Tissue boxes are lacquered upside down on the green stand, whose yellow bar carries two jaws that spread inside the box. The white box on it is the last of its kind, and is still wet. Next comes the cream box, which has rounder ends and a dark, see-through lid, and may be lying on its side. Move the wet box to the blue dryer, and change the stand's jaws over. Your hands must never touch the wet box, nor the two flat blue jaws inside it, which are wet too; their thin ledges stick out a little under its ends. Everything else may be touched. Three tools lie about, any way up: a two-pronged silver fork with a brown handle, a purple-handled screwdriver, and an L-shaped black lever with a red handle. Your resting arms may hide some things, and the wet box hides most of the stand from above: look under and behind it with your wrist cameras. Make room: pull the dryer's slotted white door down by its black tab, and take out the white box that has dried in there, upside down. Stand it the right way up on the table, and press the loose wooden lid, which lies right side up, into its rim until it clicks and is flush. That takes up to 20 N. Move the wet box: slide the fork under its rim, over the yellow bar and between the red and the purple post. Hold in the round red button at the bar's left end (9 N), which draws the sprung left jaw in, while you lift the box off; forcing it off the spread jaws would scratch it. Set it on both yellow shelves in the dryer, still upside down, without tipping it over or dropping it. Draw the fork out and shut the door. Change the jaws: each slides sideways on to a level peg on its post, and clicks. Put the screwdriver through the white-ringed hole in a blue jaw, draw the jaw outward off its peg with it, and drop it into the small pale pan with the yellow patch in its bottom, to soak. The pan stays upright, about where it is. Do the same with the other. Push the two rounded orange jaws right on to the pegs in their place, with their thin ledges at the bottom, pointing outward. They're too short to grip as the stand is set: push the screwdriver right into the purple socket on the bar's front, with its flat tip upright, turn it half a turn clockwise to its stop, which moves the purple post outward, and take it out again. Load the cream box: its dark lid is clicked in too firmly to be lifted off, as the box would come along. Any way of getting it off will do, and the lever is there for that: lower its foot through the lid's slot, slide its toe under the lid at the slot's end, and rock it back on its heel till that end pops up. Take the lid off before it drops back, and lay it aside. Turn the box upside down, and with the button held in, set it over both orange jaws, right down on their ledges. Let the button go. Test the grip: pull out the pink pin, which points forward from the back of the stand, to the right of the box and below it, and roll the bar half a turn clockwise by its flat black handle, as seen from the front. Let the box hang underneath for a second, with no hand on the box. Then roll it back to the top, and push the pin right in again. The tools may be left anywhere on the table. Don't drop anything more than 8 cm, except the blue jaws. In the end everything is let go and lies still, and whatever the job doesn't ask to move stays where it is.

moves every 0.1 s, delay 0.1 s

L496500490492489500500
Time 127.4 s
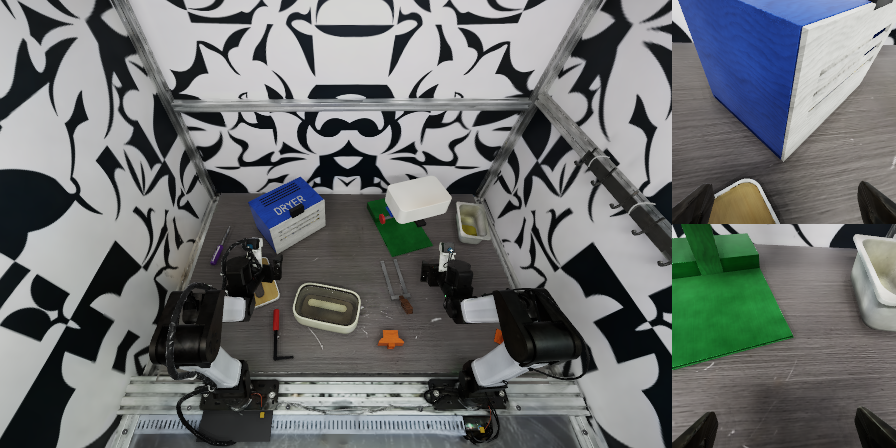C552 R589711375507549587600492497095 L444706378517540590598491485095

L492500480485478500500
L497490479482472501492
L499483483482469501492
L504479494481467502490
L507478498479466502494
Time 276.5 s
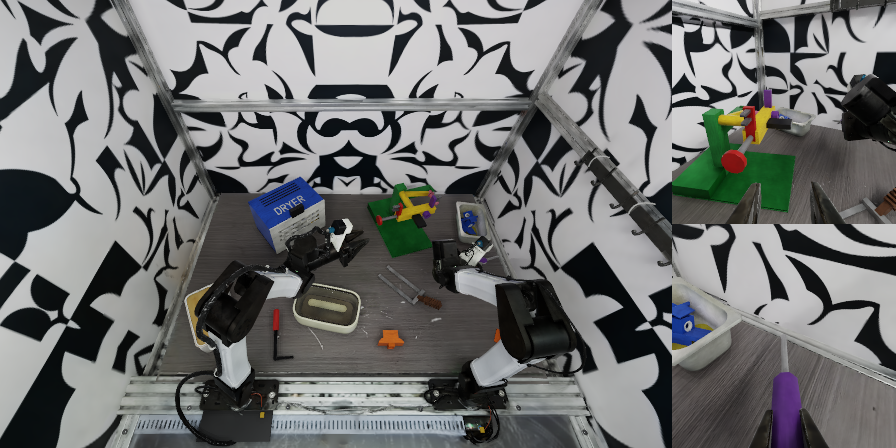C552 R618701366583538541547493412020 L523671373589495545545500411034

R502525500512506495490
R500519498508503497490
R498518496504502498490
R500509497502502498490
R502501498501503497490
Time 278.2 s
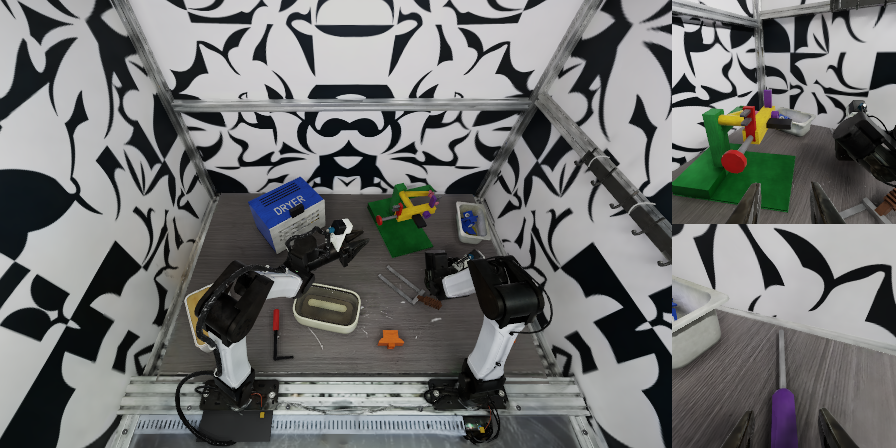C552 R619713368587531539541500409046 L523671373589495545545500411034

R500501498
hold
hold
hold
hold
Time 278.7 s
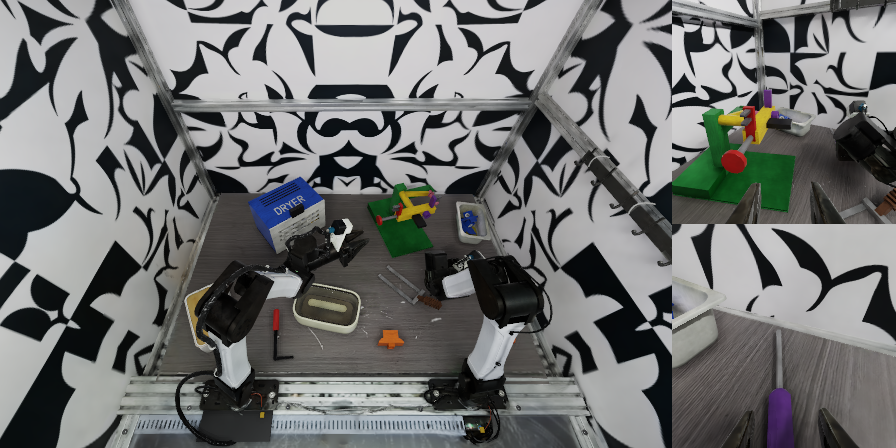C552 R619713367587531539541500409046 L523671373589495545545500411034

hold
R490489493498501500500
R480477486495502500500
R479468485494499504500
R486461487494497509500
R498478476485494514506
R502497469476489519506
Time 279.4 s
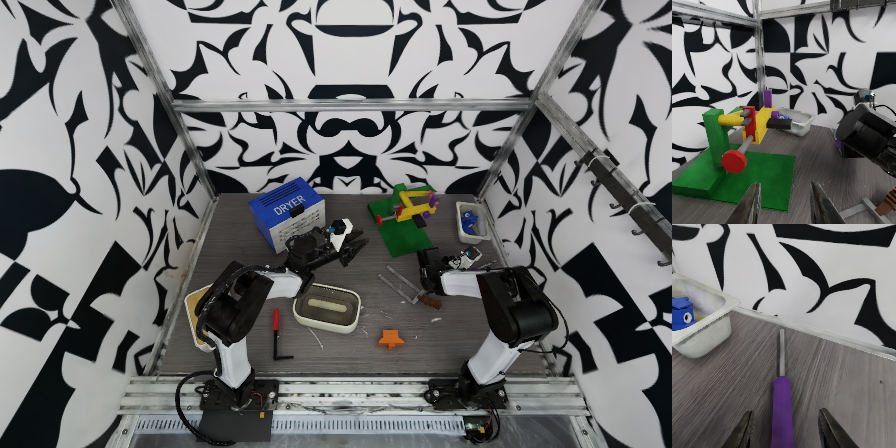C552 R612704364584536540544497410047 L523671373589495545545500411034

R503504465471484526508
R502505462468480531505
R501506456467477535506
R498508451465474537500
R499509450466473537500
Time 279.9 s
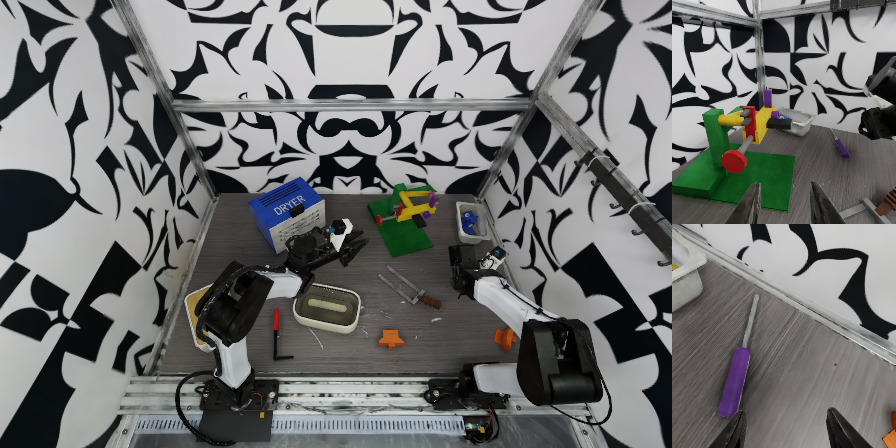C552 R618701350563570534557489418058 L523671373589495545545500411034

R498509450467472538500
R500509452469473537500
R500508454472474536500
R501509459475476533500
R501510462478479531500
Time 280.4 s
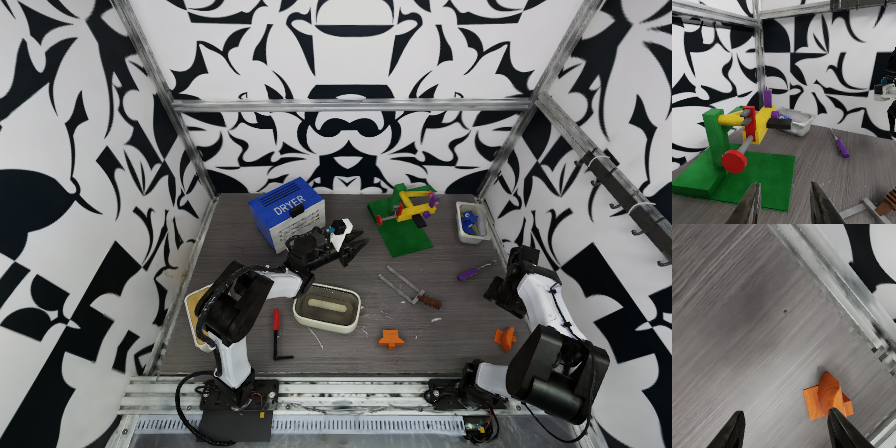C552 R626704330524597508574487434058 L523671373589495545545500411034

R500509469482482527500
R501507474485485524500
R499507478488488519500
R499508481490492515500
R496504488495494511500
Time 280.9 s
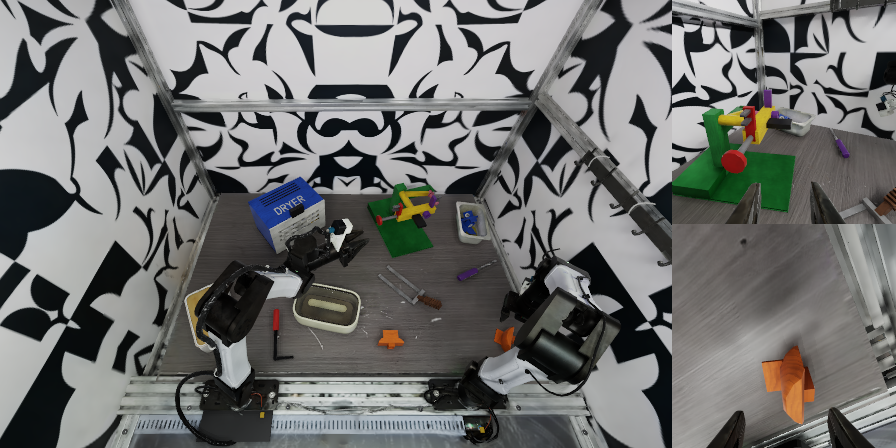C552 R631710319497599484585494447058 L523671373589495545545500411034

R495499494498496508500
R496495499501497505500
R496494500501499504500
R496494500502499504500
R496494500502499504500
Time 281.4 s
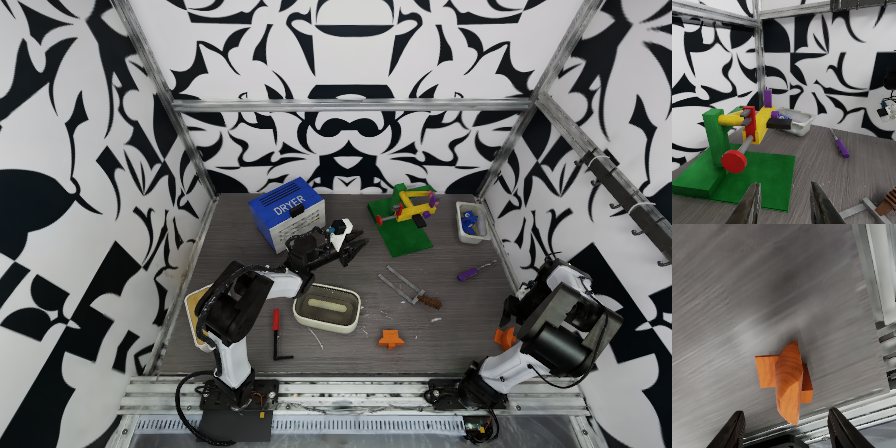C552 R631712316493598480587496451058 L523671373589495545545500411034

R497495501502500503500
R497496501
R497497501
R498498501
hold
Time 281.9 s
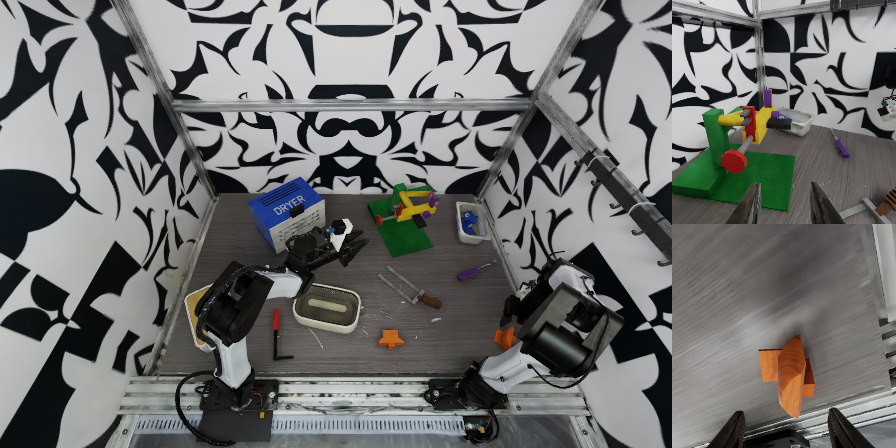C552 R630711316490598481587499451058 L523671373589495545545500411034

hold
hold
hold
R501513500
R500527499501500498500
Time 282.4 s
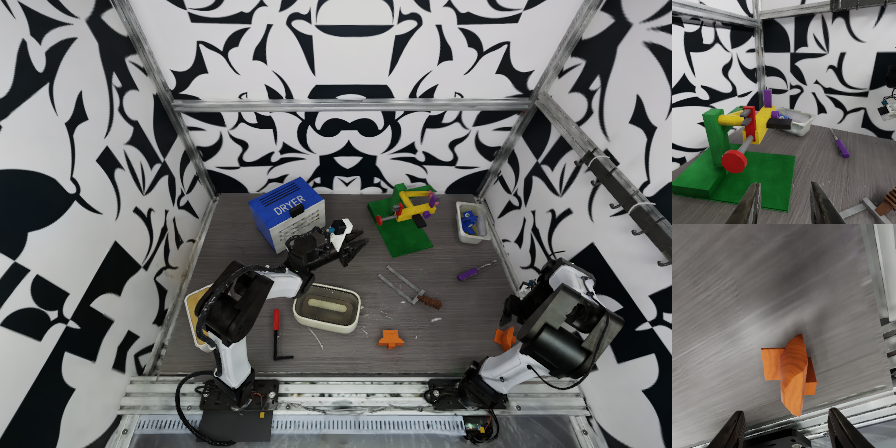C552 R630710316490598482587499451058 L523671373589495545545500411034

R498534496
R497534495
R500525498500500500500
R501519499
R500514498
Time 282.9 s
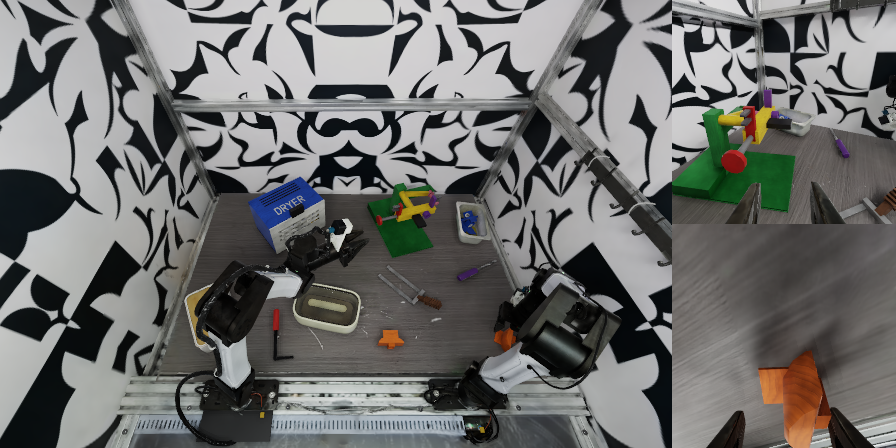C552 R628718315491598483587499451058 L523671373589495545545500411034

R498512497
R498510497
R498509497
R497509496497500502500
R497509496497500502500
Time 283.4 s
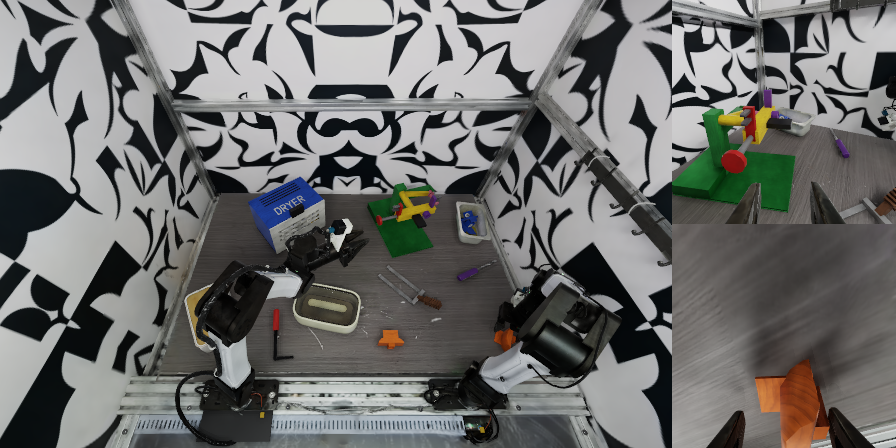C552 R629719315492598483587499451058 L523671373589495545545500411034

R497508496
R498505498
hold
hold
R500500500500500500460
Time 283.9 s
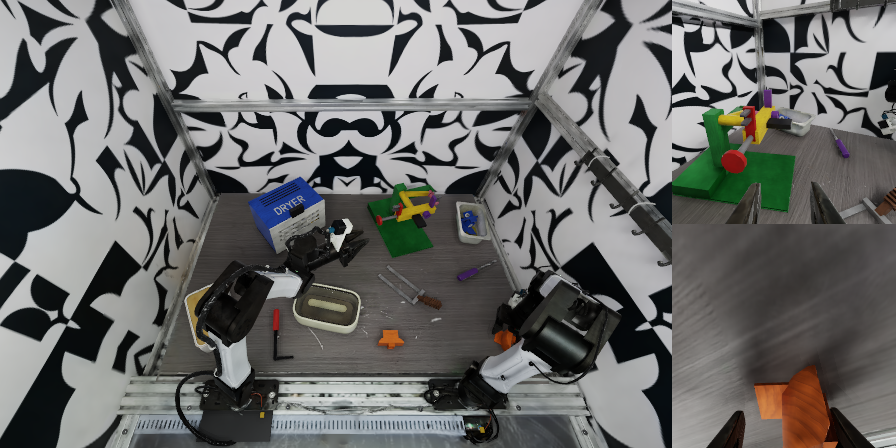C552 R628721314490598481587500451058 L523671373589495545545500411034

R500500500500500500460
R500500500500500500460
R500500500500500500472
R500500500500500500472
R500500500500500500471
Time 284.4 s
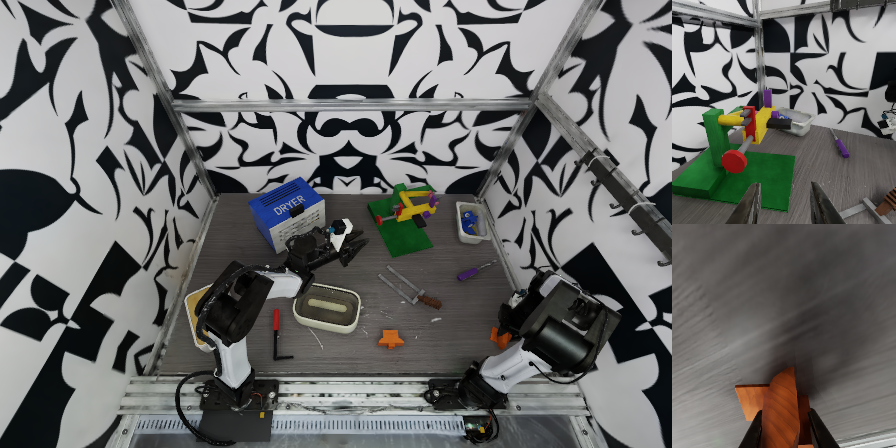C552 R628721314490598482587500451029 L523671373589495545545500411034

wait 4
R495481501500501501490 L495503483507502511500
R490462502500503503490 L489507466514503521500
R484453510503504502490 L480500454523502530505
R478452519507504499490 L476489450531502533505
R469462520507503500490 L477489452535502536507
R466470519506504502490 L479499452535502538500
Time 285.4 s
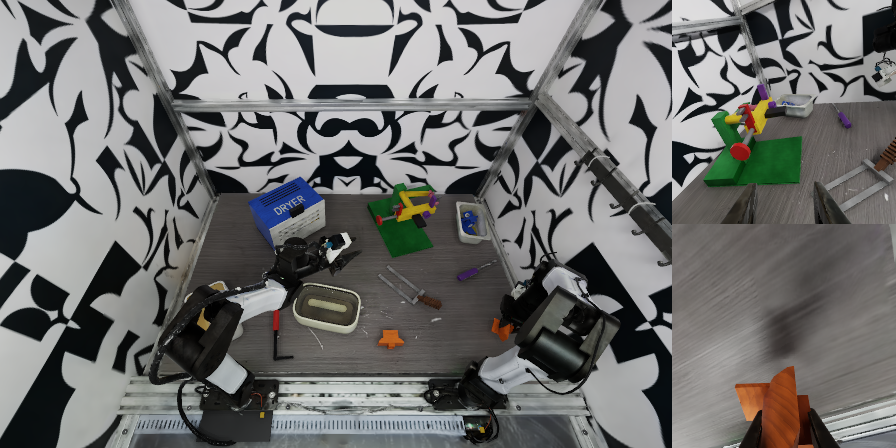C552 R625711318491598485587501450029 L516666361589505545541531414039

R460471523507506503490 L481510455534501540506
R454469528509507503490 L480516458533500541500
R440463533511506504490 L480518462534499542507
R431460534512507506490 L480517464535499542505
R423461536512506509490 L482518467534498541507
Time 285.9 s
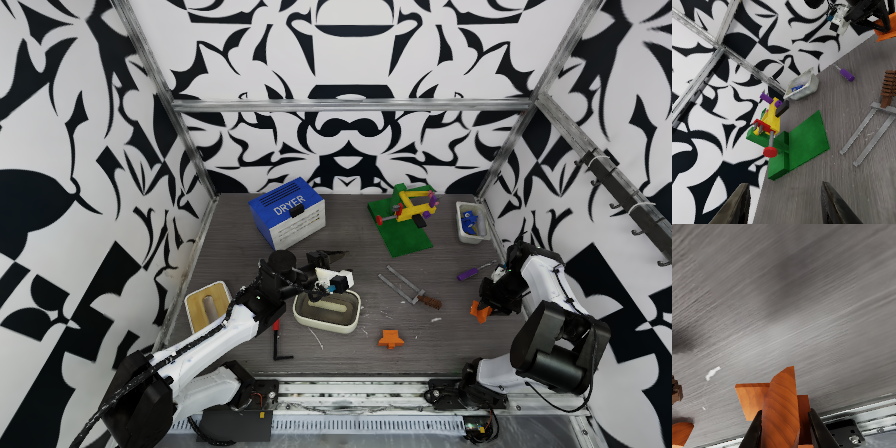C552 R610702327489599492587506452029 L510660344586516549521576439048

R420464537512507511490 L483518469534498540505
R417465531510506514490 L486520474532497536505
R415465526509506515490 L488520479530497533500
R414466520506504516490 L493516485527497526500
R412467517504503517490 L496510490526497521500
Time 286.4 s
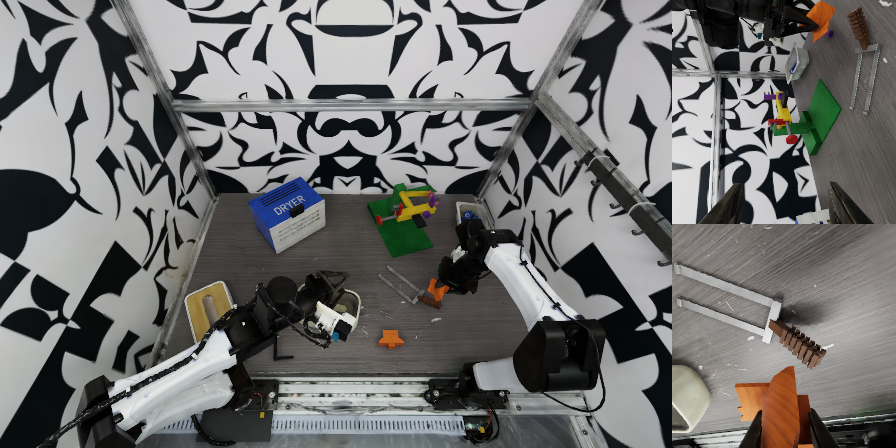C552 R575690340477597504588522458029 L507661329578525557482597482056

R415471512501502517490 L502512494523497517500
R419473507500501517490 L506514496521498515500
R428476503499500516490 L512519502517499510500
R434477501498500515490 L516523506513500507500
R442480500498500513490 L515524509509500504500
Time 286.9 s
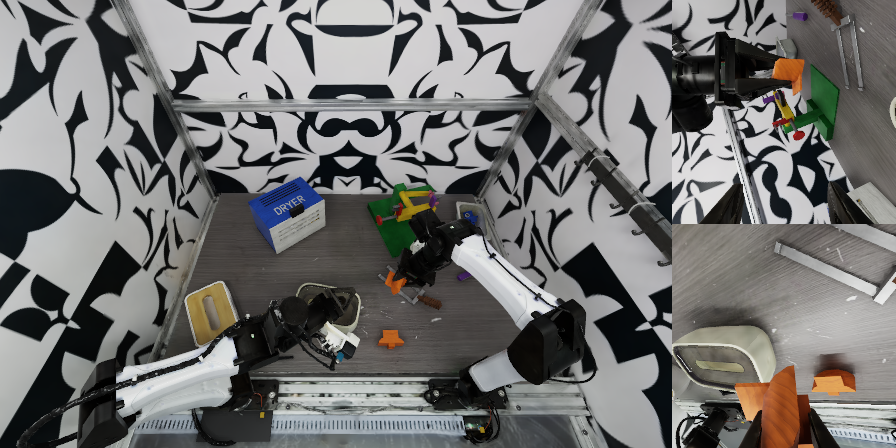C552 R544682341461592500585536462029 L510669325574527562462592505056

R447481499498499512490 L513519508506501502500
R453484498498499511490 L510503505504501499500
R456485498499498511490 L507492503502501498500
R467491497499498507490 L504489501502501497500
R476496497499498504490 L503489501502500497500
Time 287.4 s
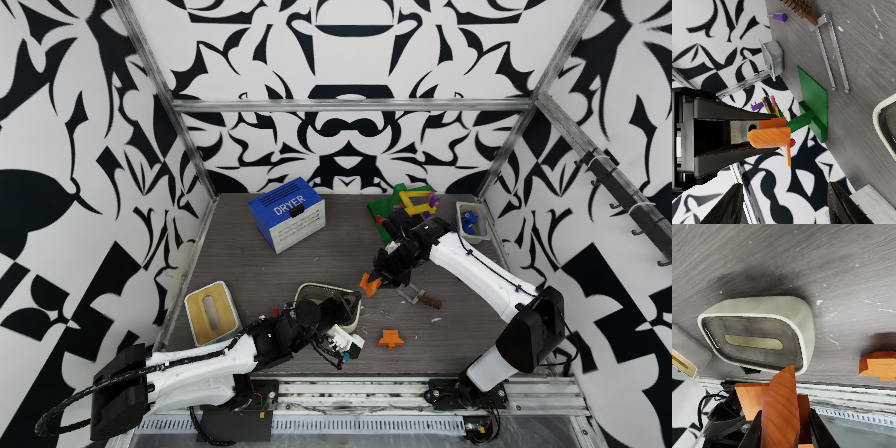C552 R526680338454588492584541463029 L513677327572530563456589509056

R485495500500499503490 L503489501502500497500
R490493503502500504490 L503489501502500497500
R492490504503500504490 L503489500501501497500
R492489504503500504490 L503490500501501497500
R492489504503500504490 L503490500
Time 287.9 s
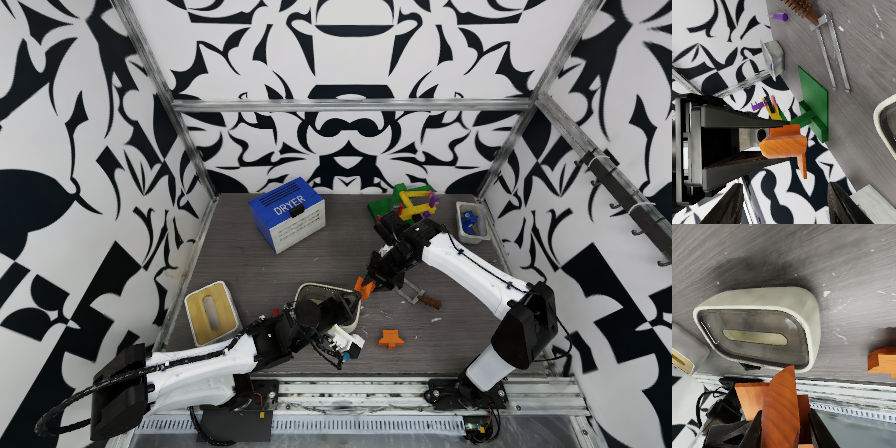C552 R523682337454588489584539463029 L513677327572529563456589509056

R492489504503500504490 L503491501
R493490504503500504490 L502494500
R495493503502500503490 L501497500
R497495502
R498497501
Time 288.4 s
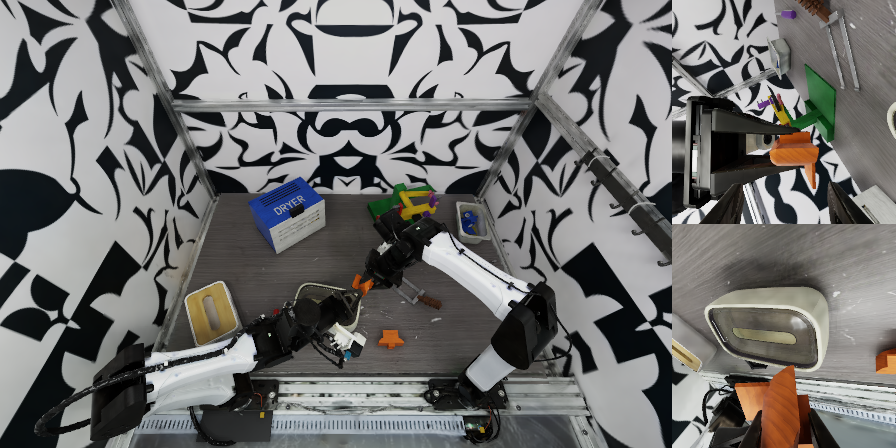C552 R522680338452587491583542464029 L514675328573527563458590510056

R499498500
hold
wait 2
L507495507502501498500
L514490515504502495500
L518494519503502496500
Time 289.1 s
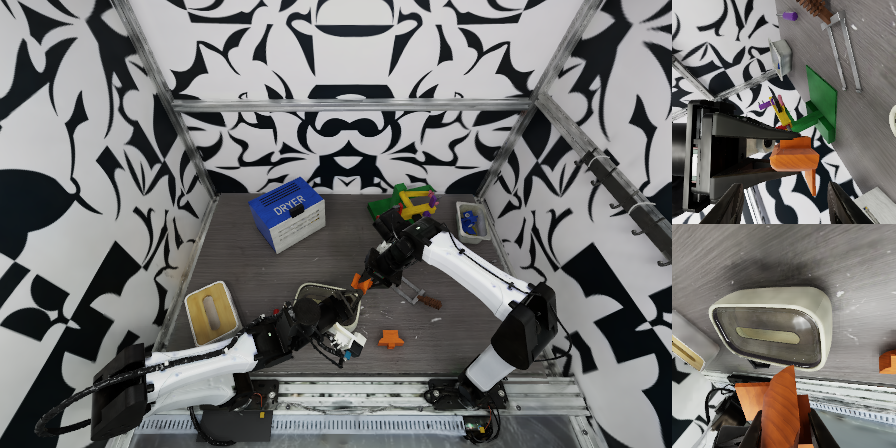C552 R521679338451587492583543464029 L514674328574526562459590510056

L519499518502501497500
L516508512501501500500
L513516509500500503500
R496497495498499503490 L509513505
R493496493497498505490 L505511503
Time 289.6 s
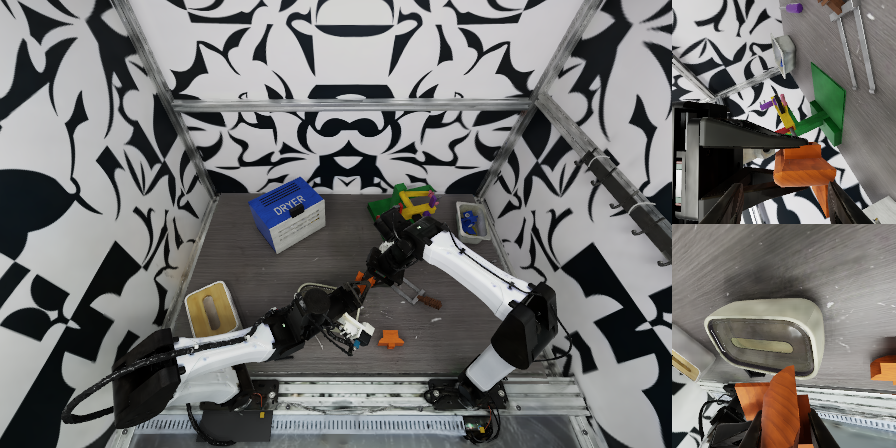C552 R524681340455589495584540463029 L520676335574524563460591512056

R490495491497497506490 L503510501
R490495491497497506490 L502510501
R490495491497497506490 L502510501
R491494492497497506490 L502509501
R491494491497497506490 L502509501
R491494491497497506490 L502509501
R491494491497497506490 L502509501
R491494491497497506490 L502510501
R491495491497497506490 L502509501
R491494491497497506490 L502510501
R491494491497497506490 L502509501
R491494491497497506490 L502511500
R491494491497497506490 L502513499
R491494491497497506490 L502514499
R491494491497497506490 L502514499
R491494491497497506490 L502514499
R490494491497497506490 L502514499
R490494491497497506490 L502514499498500502460
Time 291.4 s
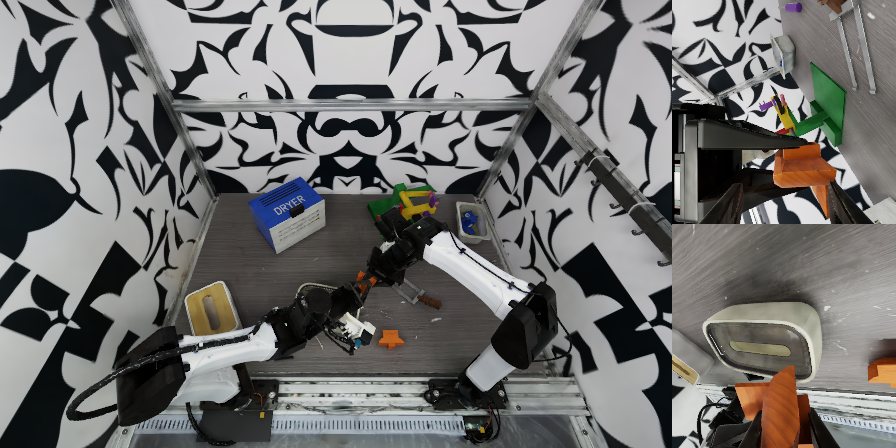C552 R524681340456590496584540463029 L521676335574524563460591512056

R490494491497497506490 L501514499498500502460
R490495491497497506490 L504507498499501500461
R489494491497497506490 L504509497499502501482
R489493493497497506490 L503513497498502502495
R490494495499498505490 L502515496497502503500
